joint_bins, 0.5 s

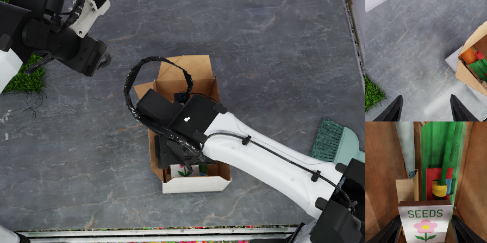R joints 53 100 82 -70 4 49, 206 -48 109, 8 -1 -100, 8 -100 1, 73. L joints -19 100 104 -67 11 12, 384 137 235, 36 -33 -87, -58 -81 7, 66. Camera 0 -2 850, 36 -6 -93, -2 -100 5

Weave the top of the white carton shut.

126 127 168 87 128 126 197 128 128 128 128 128 128 179
